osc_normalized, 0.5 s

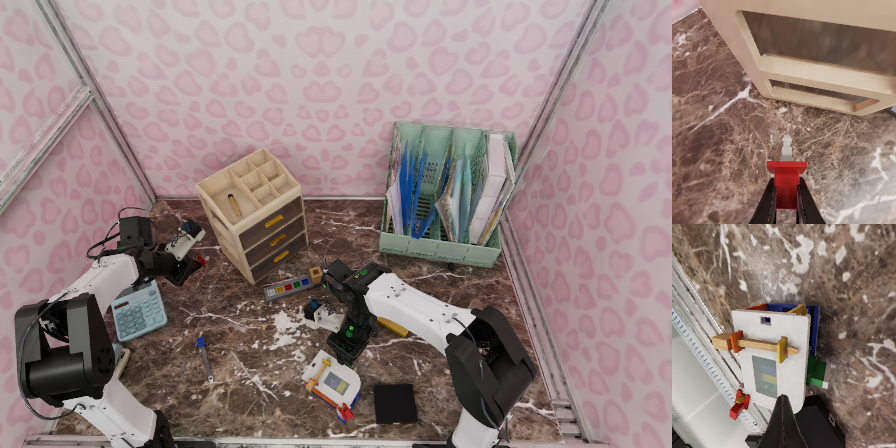R 180 -57 106, -29 26 -92, 77 -52 -38, 0. L 416 322 110, 52 -32 -79, -57 -82 -4, 15. Camera -103 -57 912, 63 2 -77, 1 -100 -1

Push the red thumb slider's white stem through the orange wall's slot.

[0.026, 0.045, -0.109, 0.000, 0.087, 0.018, 1.00, -0.196, -0.113, 0.268, -0.020, -0.026, 0.002, 1.00]
